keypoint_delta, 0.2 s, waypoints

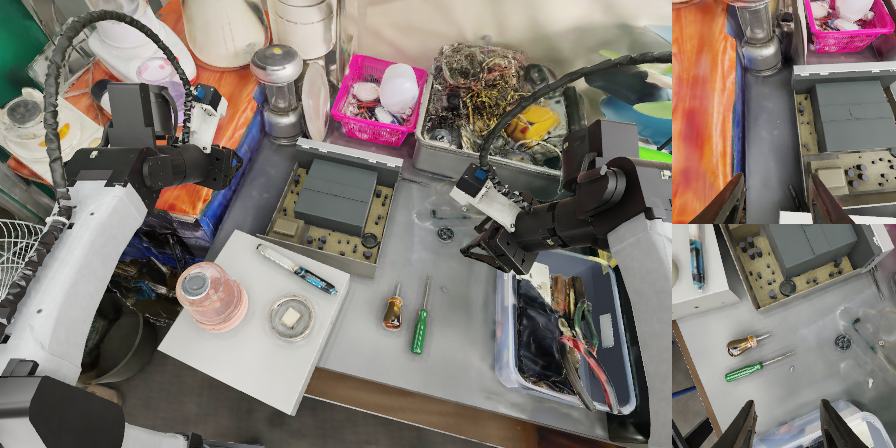R 216 464 243, -39 87 29, 61 1 80, 47. L -191 462 402, 25 68 68, 94 -1 -34, 47. Camera 699, 0 86 51, 100 -1 0

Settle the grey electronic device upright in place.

R500500500497500496503500504 L500492500505494504497494507
